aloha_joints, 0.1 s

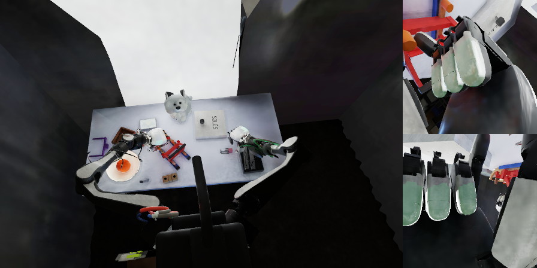R joints -65 -46 55 2 37 -49, 386 -231 54, -22 53 -82, -92 -39 -1, 40, tips 28 100 70, 35 37 77, 15 70 -3, 30 67 -19, 44 66 -31. L joints 29 -48 64 89 -35 -7, 400 209 94, -3 7 -100, 49 -87 -7, 15, tips 8 -94 84, 7 -52 87, 16 -80 19, 36 -79 13, 54 -79 7. Camera -182 -5 1281, 48 -3 -88, -9 -100 -1
[0.506, -0.831, 1.114, 1.560, -0.609, -0.118, 0.16, 0.008, -0.094, 0.084, 0.007, -0.052, 0.087, 0.016, -0.080, 0.019, 0.036, -0.079, 0.013, 0.054, -0.079, 0.007, -1.133, -0.794, 0.966, 0.034, 0.651, -0.853, 0.41, 0.028, 0.100, 0.070, 0.035, 0.037, 0.077, 0.015, 0.070, -0.003, 0.030, 0.067, -0.019, 0.044, 0.066, -0.031]

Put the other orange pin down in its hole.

[0.521, -0.878, 1.146, 1.532, -0.590, -0.095, 0.00, 0.008, -0.094, 0.084, 0.007, -0.052, 0.087, 0.016, -0.080, 0.019, 0.036, -0.079, 0.013, 0.054, -0.079, 0.007, -1.130, -0.782, 0.967, 0.043, 0.626, -0.878, 0.40, 0.028, 0.100, 0.070, 0.035, 0.037, 0.077, 0.015, 0.070, -0.003, 0.030, 0.067, -0.019, 0.044, 0.066, -0.031]
